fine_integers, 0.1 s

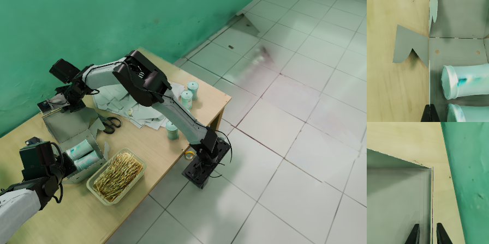R 565 -70 78, 53 50 -69, 84 -17 52, 21. L 367 66 69, 64 -20 -74, -24 -97 5, 1. Camera -116 4 711, 35 -43 -83, -78 -63 0
56511,-7050,7812,20445,20132,12316,2127,36705,6562,6873,27950,-3190,10627,150

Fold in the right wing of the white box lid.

55620,-8032,9128,20992,19645,12583,2192,36712,6549,6898,27938,-3183,10633,0
